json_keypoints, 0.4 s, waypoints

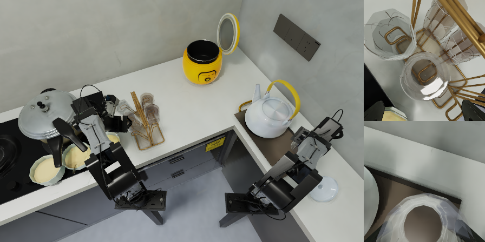R 238 -474 119, 46 -42 -78, -68 -73 -1, 74. L 289 333 155, 57 -28 -78, -18 -96 21, 92. Camera -177 40 900, 54 3 -84, 4 -100 -1
{"right": {"points": [183.3, -423.4, 213.1, 270.6, -439.7, 119.7, 206.3, -508.5, 119.1]}, "left": {"points": [220.7, 366.3, 247.7, 278.7, 279.4, 166.4, 299.1, 386.9, 143.1]}}

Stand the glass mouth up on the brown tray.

{"right": {"points": [182.9, -424.3, 213.7, 260.7, -451.5, 120.4, 215.6, -499.5, 120.1]}, "left": {"points": [220.4, 365.4, 245.3, 277.7, 277.6, 164.4, 298.0, 384.9, 139.8]}}
